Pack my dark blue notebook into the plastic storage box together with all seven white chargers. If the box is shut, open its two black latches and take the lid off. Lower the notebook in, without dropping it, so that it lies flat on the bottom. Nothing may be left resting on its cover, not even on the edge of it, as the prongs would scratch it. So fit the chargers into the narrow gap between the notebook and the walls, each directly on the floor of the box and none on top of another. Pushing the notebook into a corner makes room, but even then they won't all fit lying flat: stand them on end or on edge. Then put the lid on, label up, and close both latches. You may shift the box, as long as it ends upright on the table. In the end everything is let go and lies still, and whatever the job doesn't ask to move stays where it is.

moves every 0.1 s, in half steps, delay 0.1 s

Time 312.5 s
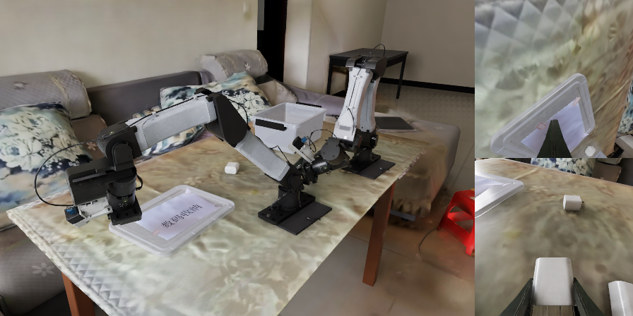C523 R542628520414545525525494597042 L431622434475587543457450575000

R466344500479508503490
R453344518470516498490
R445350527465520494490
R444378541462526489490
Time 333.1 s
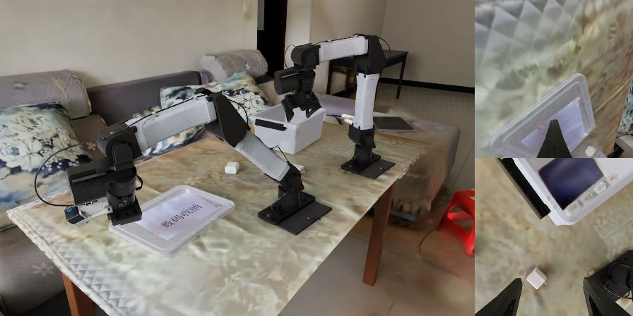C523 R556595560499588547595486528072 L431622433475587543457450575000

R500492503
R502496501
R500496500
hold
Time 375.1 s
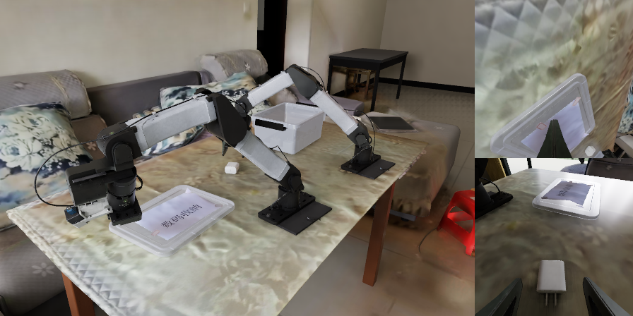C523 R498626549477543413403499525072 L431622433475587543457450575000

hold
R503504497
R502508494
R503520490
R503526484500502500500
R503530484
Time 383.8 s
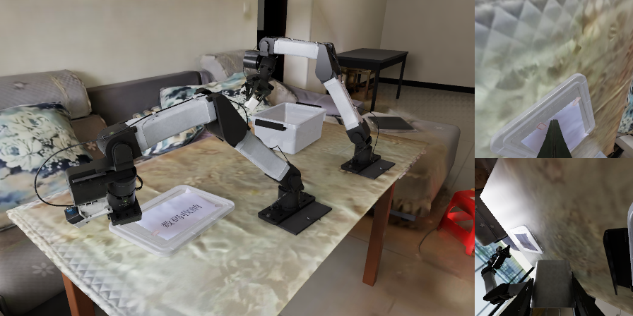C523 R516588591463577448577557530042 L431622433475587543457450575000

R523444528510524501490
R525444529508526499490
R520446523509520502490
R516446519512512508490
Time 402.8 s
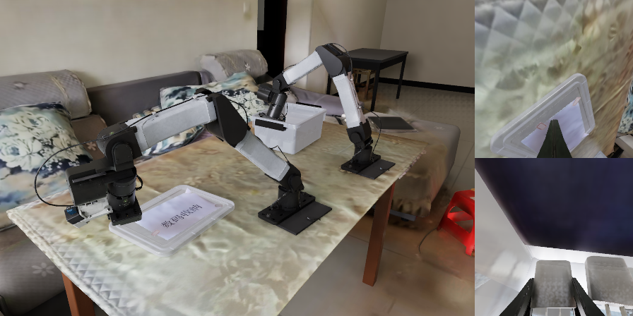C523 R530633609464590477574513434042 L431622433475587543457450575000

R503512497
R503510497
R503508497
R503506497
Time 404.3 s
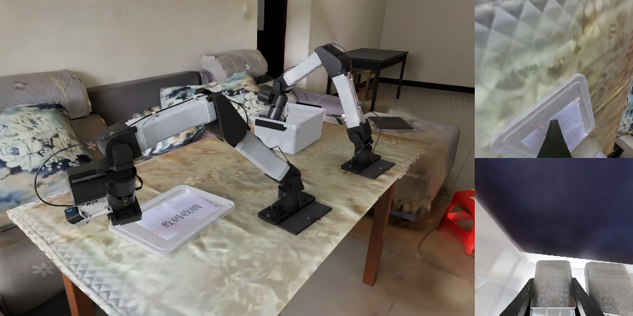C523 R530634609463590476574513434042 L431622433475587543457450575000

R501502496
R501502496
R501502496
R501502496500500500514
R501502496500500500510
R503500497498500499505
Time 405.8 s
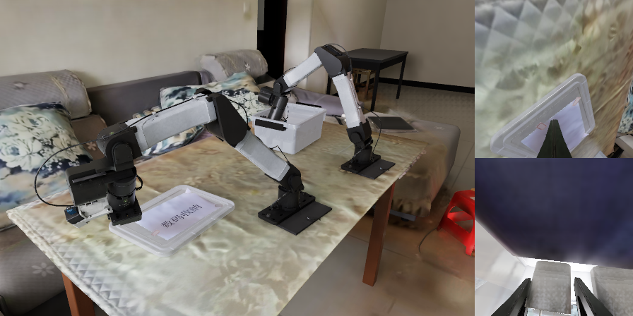C523 R531635609464590475574511434051 L431622433475587543457450575000

R483440520506500508500
R486428520506500508500
R488418524508500509500
R498398527509500511500
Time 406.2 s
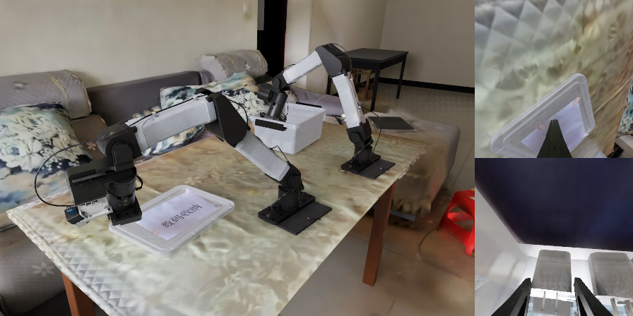C523 R531630609465590473574509433051 L431622433475587543457450575000

R505382531511500512500
R509364536514500515500
R512358539517498517500
R520368535518496513491
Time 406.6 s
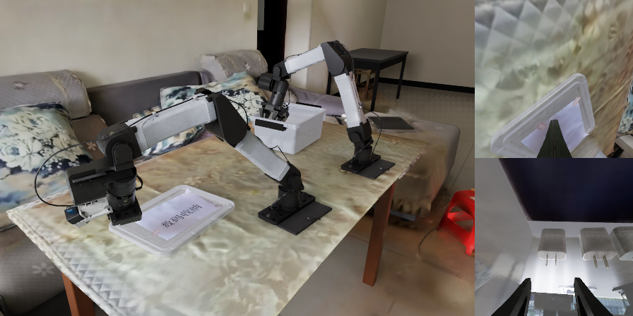C523 R534615611466590472573507433051 L431622433475587543457450575000

R525378532518496510491
R547410525525494498482
R569438517532492488482
R559458517530492486482
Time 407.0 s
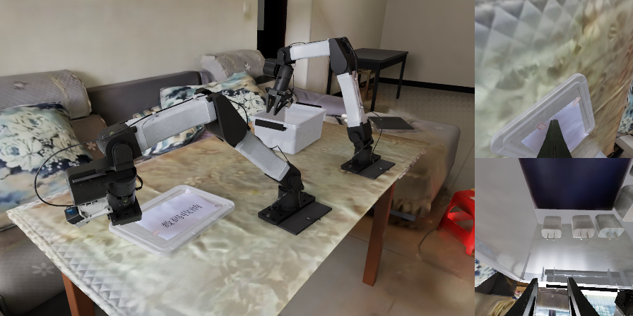C523 R540603611469592474575507434027 L431622433475587543457450575000

R571466518534492482483
R581476516534492476486
R575478514531492476489
R572476514529492478493
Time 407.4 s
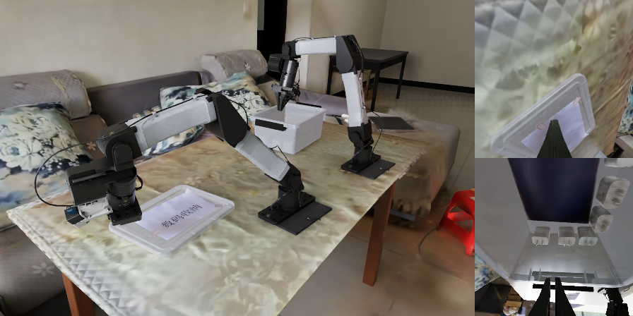C523 R548600612480597484578506438000 L431622433475587543457450575000

R569480514527492478500
R566482512525492480500
R558480512524492484500
R552480510521494484500
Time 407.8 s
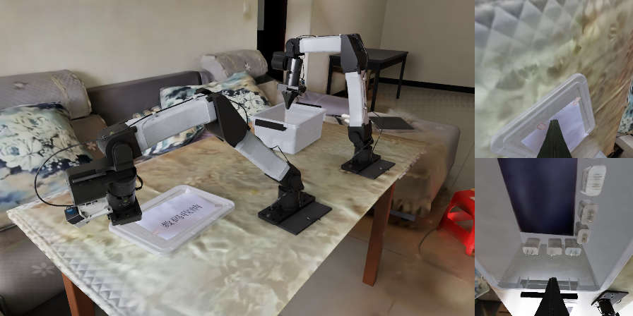C523 R556600612489599491580503440000 L431622433475587543457450575000

R546482511519494487500
R543482511518496489500
R539482510516496490500
R535482509515496492500
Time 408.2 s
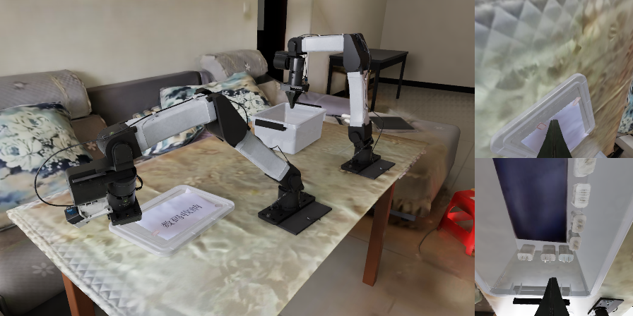C523 R560599612494600495581501442000 L431622433475587543457450575000

R535482509515496492500
R530486508512496492500
R525490508509496492500
R522490508510496495500
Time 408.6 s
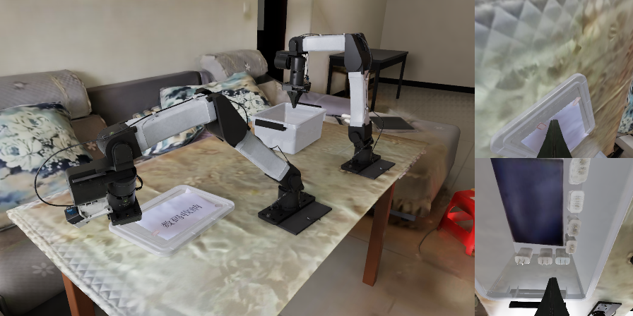C523 R561599612497600496582500442000 L431622433475587543457450575000

R519490508508498497500
R519490508508498497500
R518490507508498497500
R518490507508498497500
R518490507508498497500
R519490508508498497500
R519490508508498497500
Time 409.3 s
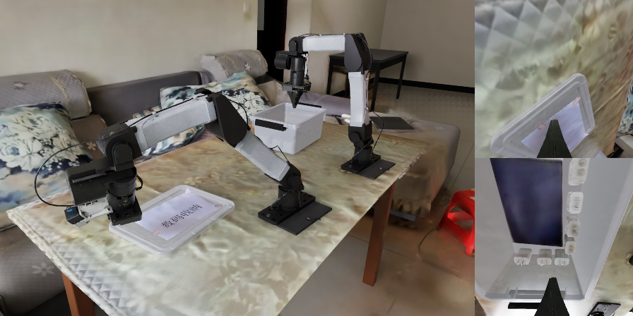C523 R562599613498600497582500443000 L431622433475587543457450575000

R516490506507498498500
R515488505507498498500
R513488503506498500500
R513488503506498500500
R513488503506498500500
R512488502506498500500
R512488502506498500500
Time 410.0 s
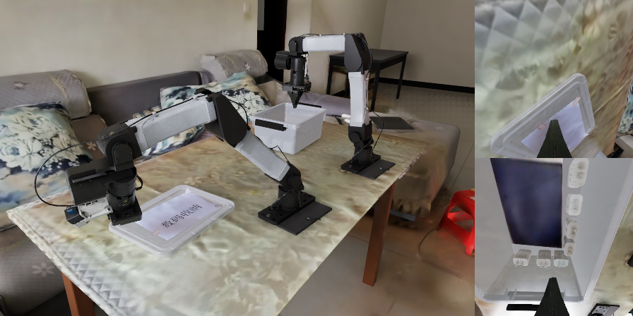C523 R562599613498600497583500443000 L431622433475587543457450575000

R510490503
R510494503
R510494503
R510494503
R510494503
R510494503
R510494503
R510494503
R510494503
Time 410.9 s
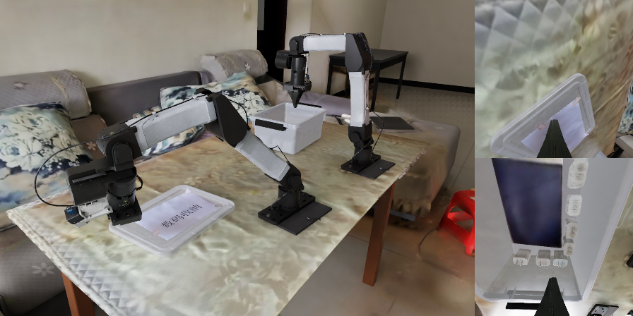C523 R563598613498600498583500444000 L431622433475587543457450575000

R507494504
R503496503
hold
hold
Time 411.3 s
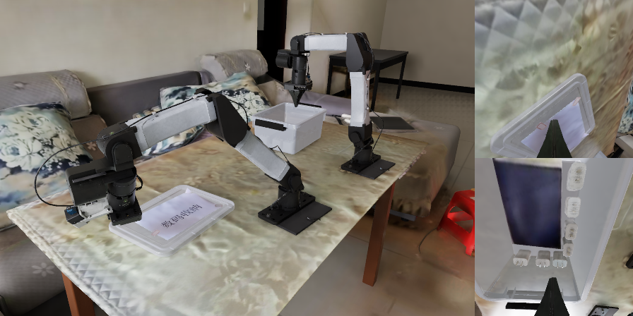C523 R563598613498600499583501444000 L431622433475587543457450575000

R489482504504498501500 L500502500
R478468505506494502500 L500506500
R449454507510486506500 L500510500
R424454503513476506500 L501514498
R416468500512474505500 L501516498
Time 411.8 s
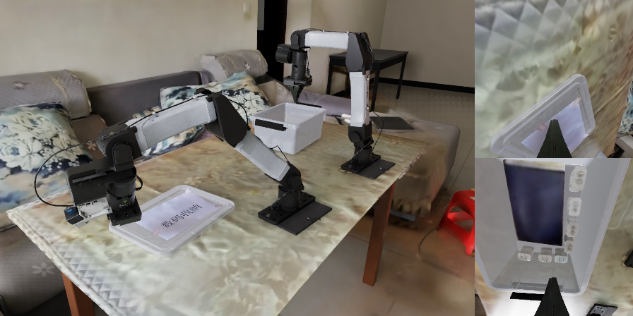C523 R559590613496600504586505449000 L431622433475587543457450575000

R413486494510472503500 L501516498
R410494489510472503500 L503518497
R406498483512470505500 L504520498
R406504478512468505500 L504520498
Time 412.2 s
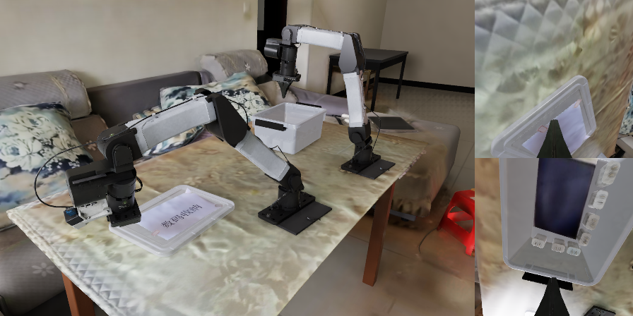C523 R546588610493599508592510463000 L431623433475587543457450575000

R406506475512470505500 L504520498
R401508474515470507500 L504522498
R426508485510478506500 L504520498
R432510478509478505500 L506520500
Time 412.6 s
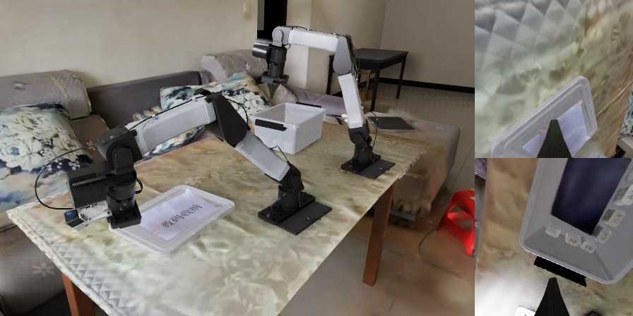C523 R534588604488599512597514479000 L431624433475587543457450575000

R423510473510478506500 L504520498
R408514461512472508500 L505520497
R427516469509478505500 L505518497
R431516467508480506500 L505520497
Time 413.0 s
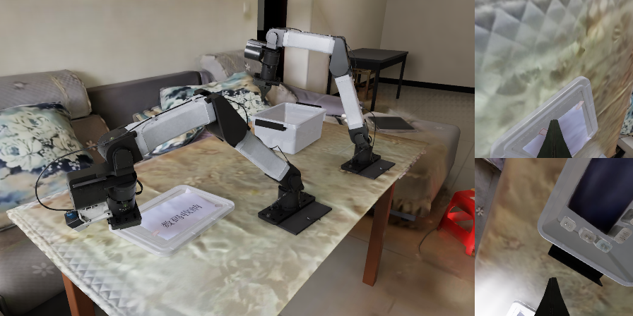C523 R524589598484598514598518491000 L431625433474587543457450575000

R426514463511478509500 L505522497
R414516450511474509500 L505522497
R434516460508480506500 L505520497
R436520458508482506500 L505520497
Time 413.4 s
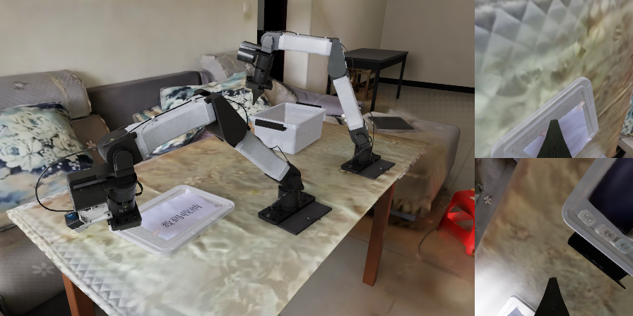C523 R515591591478596516597522503000 L431625433474587543457450575000

R434520454509480508500 L505522497
R426526439509476508500 L505522497
R441526452506480502500 L507522498
R445528450506482502500 L505522497
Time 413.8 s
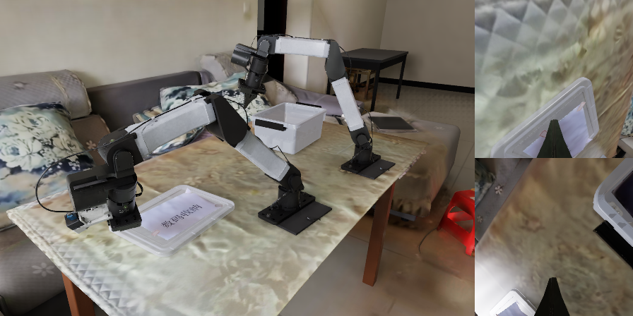C523 R507593583472595516595526515000 L431626433474587542457450575000

R440524447508480506500 L505524497
R431524430509476511500 L505524497
R447524445506480505500 L507524498
R453532444506482502500 L507524498
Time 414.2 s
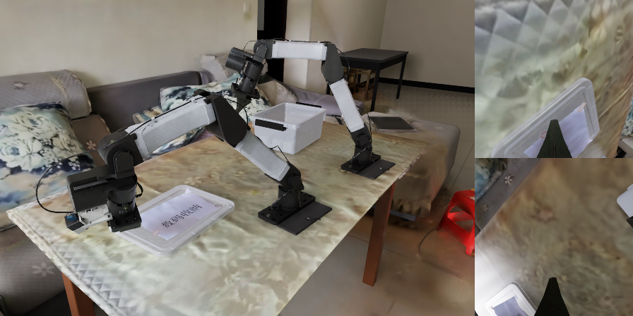C523 R500594574466593516592530526000 L431626433474587542457450576000

R451536440507482504500 L505522497
R446540425508478506500 L505524497
R458538438506482502500 L505524497
R467546440506482500500 L507524498
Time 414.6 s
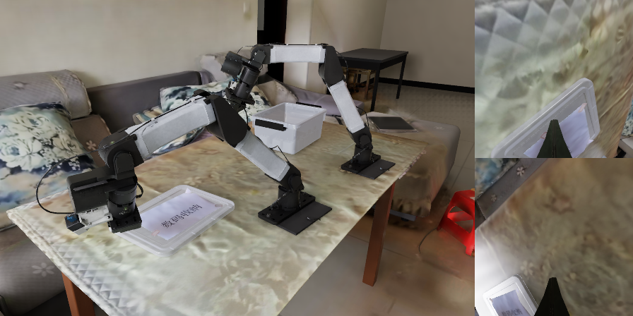C523 R494596564459590515587534535000 L430626433474587542457450576000

R465550436507482501500 L507524498
R463556421507480501500 L507526498
R472554434507484498500 L507524498
R475556434507484498500 L507524498
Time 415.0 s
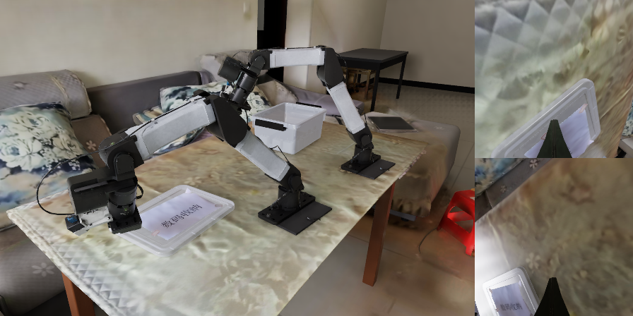C523 R489599554455588513582536544000 L431627433474587542457450575000

R473554433507482501500 L507524498
R472558418507480501500 L505524497
R481556433507484498500 L507524498
R483560433507484498500 L507526498
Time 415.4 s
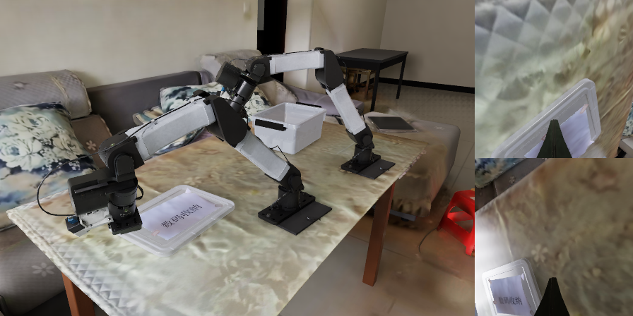C523 R486602543450586510576538552000 L431628433474587542457450576000

R480560431507484501500 L507526498
R481562418506480502500 L507526498
R487560431507484498500 L507524498
R492564433507484498500 L507524498
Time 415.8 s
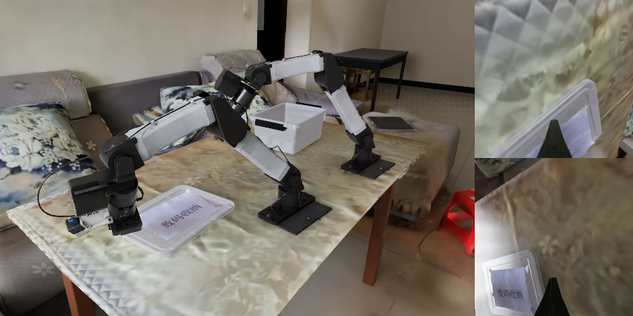C523 R483606532446584507570540559000 L431628433474587542457450576000

R489564430507484501500 L507524498
R492568417506482502500 L506526500
R497566432507486498500 L507526498
R501570435507486498500 L507526498
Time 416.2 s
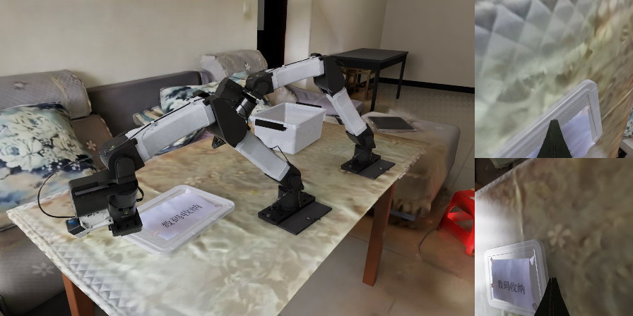C523 R482610521442581504563542565000 L431629433474587542457450576000

R496574434506486500500 L506526500
R498580422507484501500 L507526501
R504574440507486498500 L508526499
R507580446507488498500 L508526499
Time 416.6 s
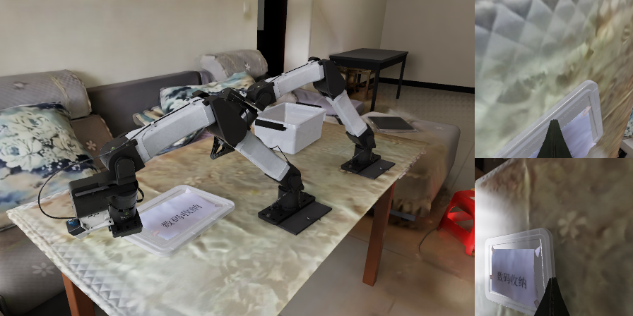C523 R482616511439579500557544570000 L431629433474587542457450575000

R503578453506490500500 L506526500
R504576459505492497500 L506526500
R509580465505492494500 L506526500
R505578473504494495500 L507528501
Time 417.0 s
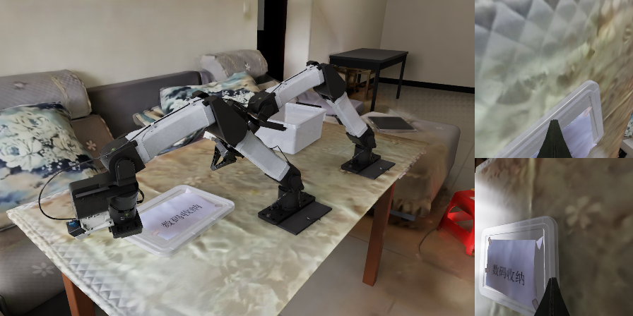C523 R482621506437578498553545572000 L431630433474587542457450576000

R503564481504496495500 L507528501
R505566485505496494500 L507528501
R503564484504496495500 L506526500
R505564485504498495500 L507528501
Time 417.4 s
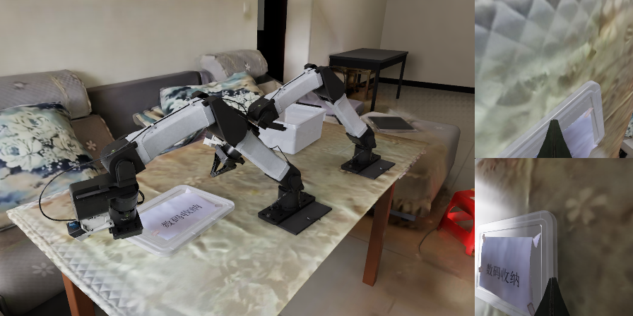C523 R481625505437577498552545572000 L431631433474587542457450576000

R506564484505498494500 L507528501
R505562485505498494500 L508528499
R505556485504498495500 L507526501
R503548487 L507526501
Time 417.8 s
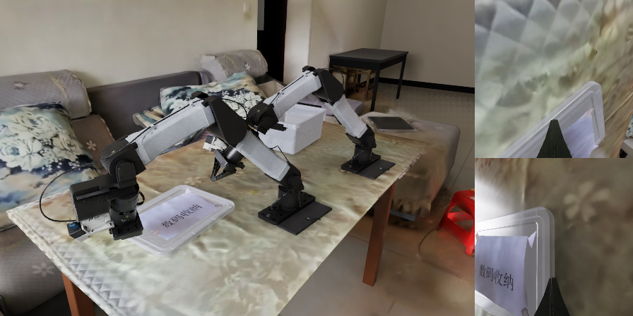C523 R481629504437578498553544573000 L431631433474587542457450576000

R505544488 L507526501
R503536487 L507524501
R503530487503498497500 L506524500
R503530487 L507522501
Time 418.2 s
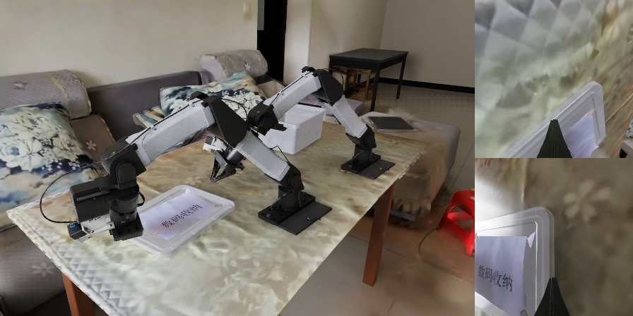C523 R481629504437578498553544573000 L431632433474587542457450575000

R503530487 L506518500
R503530487 L506514500
R503530487 L504514498
R503528487 L504514498
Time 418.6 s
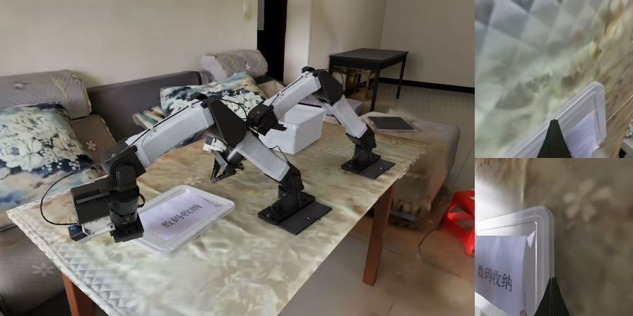C523 R482630504438578499553543573000 L431633433474587543457450575000

R499520492 L504514498
R498506496 L504514498
R496498499 L504514498
R496496499 L504512498
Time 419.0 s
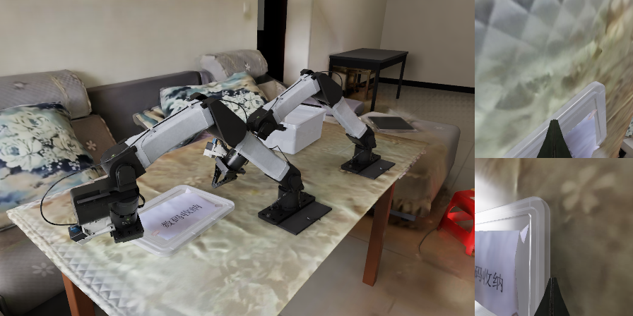C523 R482633503439579499553542574000 L431633433475587543457450575000

R496498499 L503508500
R496498499
R496498499
R496496499
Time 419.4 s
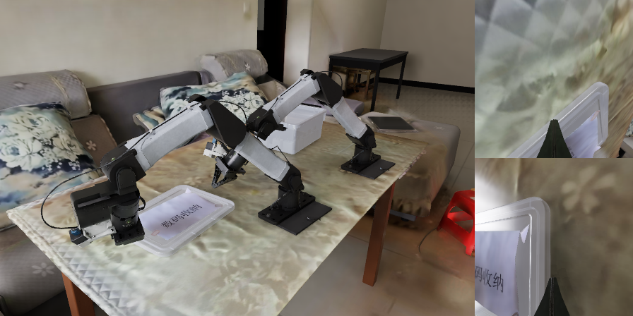C523 R482633503439579499553542574000 L432634433475587543457450575000

R496496499
R496498499
R496498499
R496498499
R496502499 L502502501
R494506498 L502506501
R494516498 L502512504
R494524498 L503518505
R495526496 L506522508
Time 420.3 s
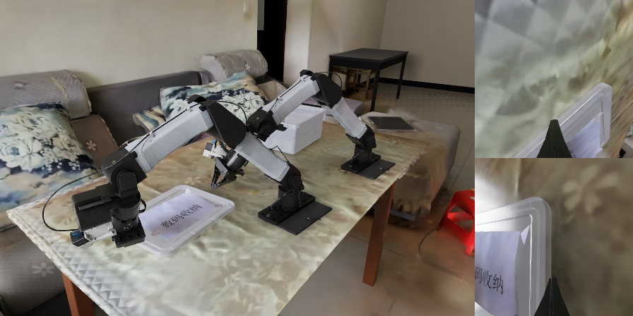C523 R481635502438579499552543574000 L432637433475587543457450575000

R495526496 L505520510
R495516496499498502500 L503512508
R494506495 L502508507
R491498489 L505506507497498500500
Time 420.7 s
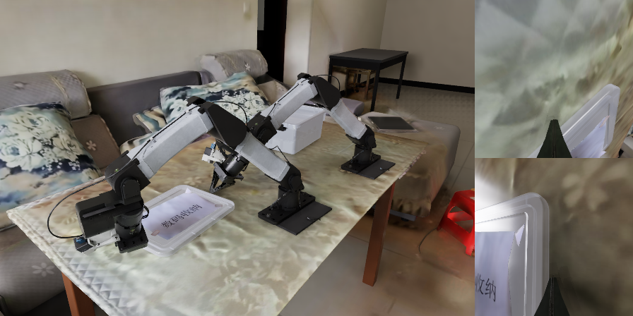C523 R480637502437578498552544573000 L433639434474585545457448574000

R486494483499498502500 L506502508
R480492475 L509502511
R481486473 L510502513497500495500
R484486476 L510502513497500495500
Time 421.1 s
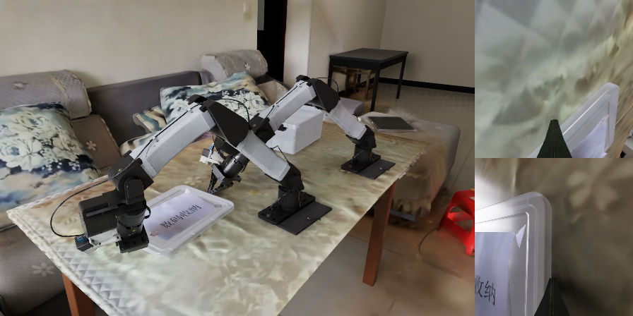C523 R478638500437578498552543574000 L433639434471585544458448574000

R485486477 L510502513498500493500
R485486477 L510502513498500493500
R487484476 L510502513498500493500
R492490475493498502500 L511506512499500492500
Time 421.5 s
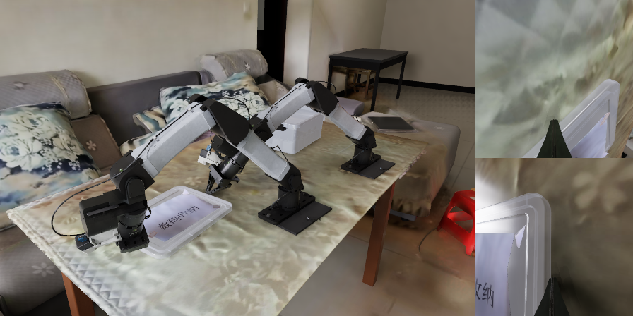C523 R477638500438578501553541574000 L433639433471585543458448574000

R498494475494498500500 L511510515501500490500
R501498477493498499500 L511512515501500490500
R500498476493498499500 L510512513501500490500
R500498476492496501500 L511512515501500490500
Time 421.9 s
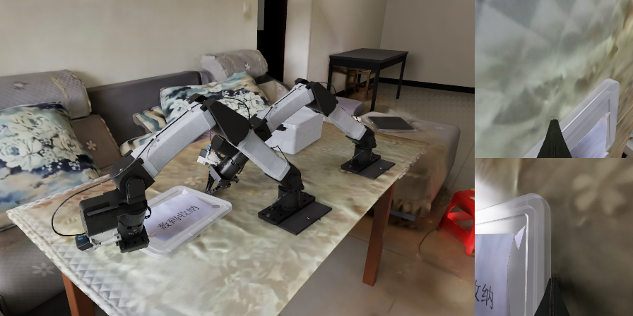C523 R477638500438578502553540575000 L433639433471585543458448574000

R500496476492496501500 L510512513499500492500
R501498477493496499500 L510512513501500490500
R501498477492496501500 L512512513501500490500
R500498476492496501500 L511510515501500490500
R501498477492496501500 L511512515501500490500
R501498477492496501500 L511512512499500492500
R501498477493496499500 L510510513499500492500
R501498477493496499500 L511512515501500490500
R500498476492496501500 L511512515501500490500
R500496476492496501500 L511512515501500490500
R501498477492496501500 L511510515501500490500
R499496473492496501500 L511512515501500490500
R498496472492496501500 L508510512499500492500
R495488469490496502500 L508510512499500492500
R495480466486496504500 L508510512499500492500
R496472468484496507500 L508510512499502492500
R500462469479496509500 L511512512499502492500
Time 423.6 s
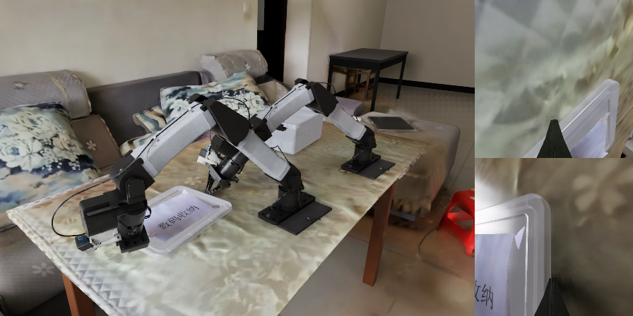C523 R477638500438578502553540575000 L433639433471585543457448574000

R500454469474496512500 L508510512498502493500
R504442467470494511500 L508510512498502493500
R503426466466494513500 L510512513499502492500
R503410463460492516500 L511510515499502492500
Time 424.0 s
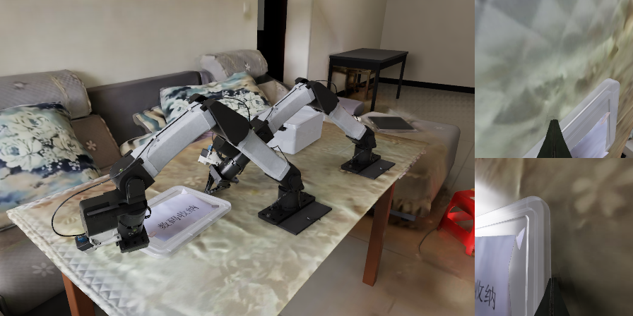C523 R476638500434575500552546572000 L433639433471585543457448574000

R498386459454492524500 L510510513499502492500
R492360457447492528500 L510510513499502492500
R489340451442490534514 L508510512498502493500
R490356450451488527509 L508510512498502493500
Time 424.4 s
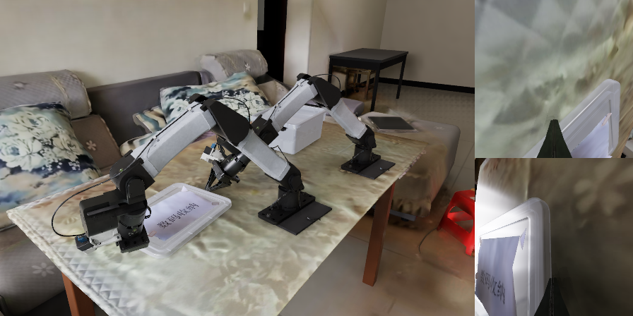C523 R475632501426567492548561564004 L432639433470585543458448574000

R495356441450486528505 L511512515499502492500
R498360425444482531509 L513510516501502490500
R501362419440480533512 L513512516501502490500
R503372408439474532520 L514512517502502488500
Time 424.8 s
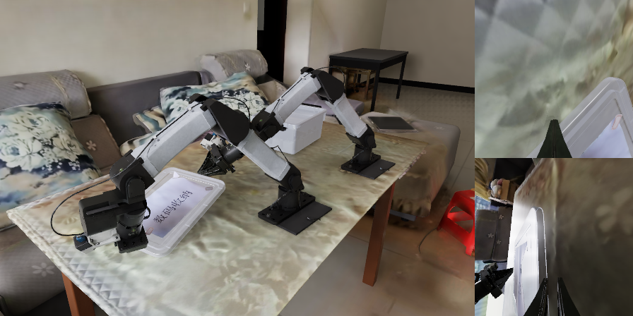C523 R470618501415550485538578549018 L432639432470586541458449575000

R508390399440470527514 L514512520503502490500
R507404390444468526513 L514510520503502490500
R505418389449468522507 L514510520503502490500
R500428389452472522509 L514512520503502490500
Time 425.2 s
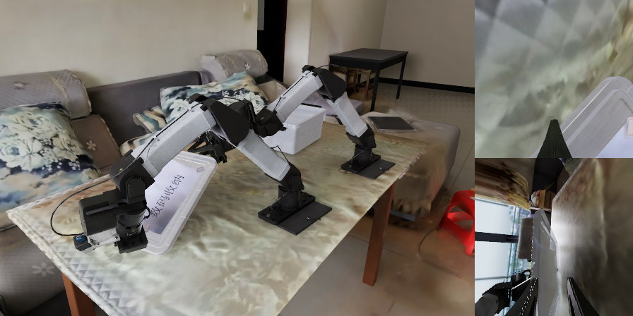C523 R466600493407524472516595527038 L432639432470586541458449575000

R489440396453474521506 L514512520503502490500
R484456410459480517500 L514510520502502488500
R481466418463482516500 L514510520502502488500
R489480433471482509521 L514512520503502490500
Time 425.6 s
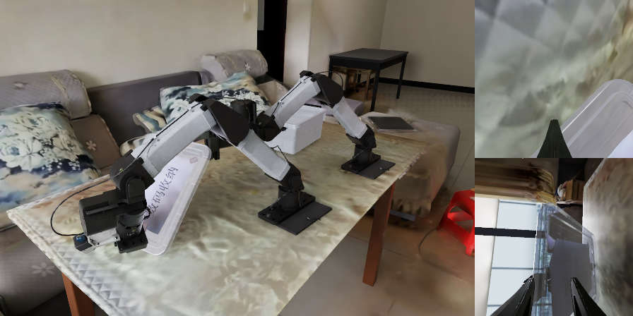C523 R461588481407501464499600505044 L432639432470586541458449575000

R499492446480484504521 L514512520503502490500
R507492464489486501510 L514510520502502488500
R514484475493486499500 L514510520502502488500
R515482479496488499500 L514512520503502490500
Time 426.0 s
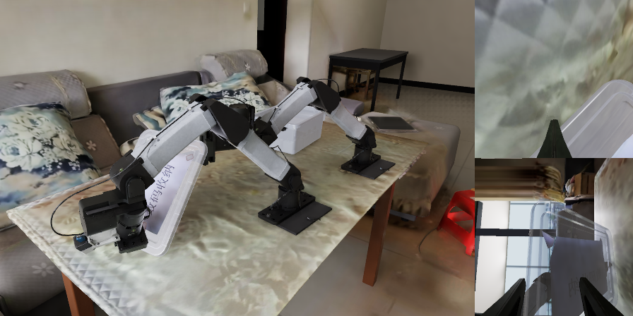C523 R460588478407497463497600499064 L432639432470586542458449575000

R517480483496488499500 L514512520503502490500
R519474487497488500500 L514510520503502490500
R522472490497488500500 L514510520502502488500
R522470490497488500500 L514512520502502488500
